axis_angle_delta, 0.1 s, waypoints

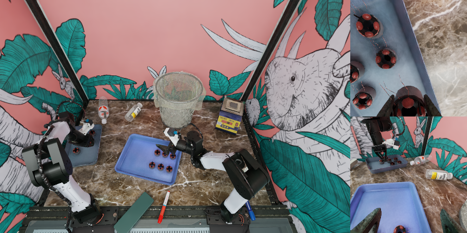R 321 10 169, 43 89 -17, 90 -42 5, 80. L 342 419 76, 21 -12 -97, -21 -97 8, 35. Camera -125 -23 900, 63 -4 -77, -1 -100 4

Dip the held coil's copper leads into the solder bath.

right position: 0.0 0.0 0.0; rotation: -0.21 -0.57 -0.80 0.3; gripper: 8.0
left position: -0.7 -6.7 4.6; rotation: -0.93 0.35 -0.04 8.6; gripper: 2.2
